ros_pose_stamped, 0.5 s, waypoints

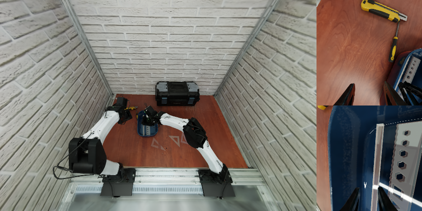R 365 182 44, 21 57 -79, 15 -82 -55, 26. L 353 311 137, 38 12 -92, 49 -87 9, 47. Camera -48 65 799, 63 0 -78, 0 -100 1
right_pose: {position: {x: 0.3654, y: 0.1816, z: 0.0444}, orientation: {x: -0.946, y: -0.039, z: -0.124, w: 0.296}}
right_gripper: {position: 0.0259}
left_pose: {position: {x: 0.3535, y: 0.3107, z: 0.1371}, orientation: {x: -0.945, y: -0.257, z: -0.203, w: 0.006}}
left_gripper: {position: 0.0467}

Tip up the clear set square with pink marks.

right_pose: {position: {x: 0.3602, y: 0.1574, z: 0.1153}, orientation: {x: -0.959, y: -0.034, z: -0.115, w: 0.258}}
right_gripper: {position: 0.0260}
left_pose: {position: {x: 0.3463, y: 0.2988, z: 0.1356}, orientation: {x: -0.945, y: -0.258, z: -0.202, w: -0.014}}
left_gripper: {position: 0.0558}
